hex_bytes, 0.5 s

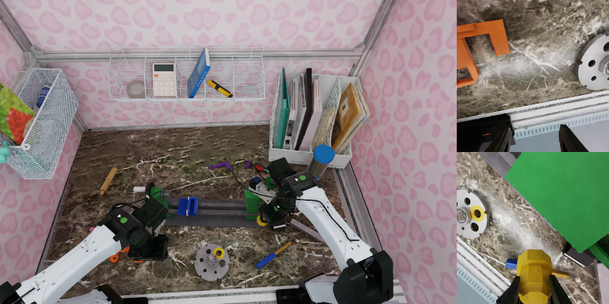R 121 824 320, -30 96 1, 73 22 65, 28. L -215 856 210, 17 98 -7, 98 -17 -6, 46. Camera 979, 0 82 57, 100 0 0

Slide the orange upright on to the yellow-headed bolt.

800800800800800800FFF84C6F780781E80F3A9835
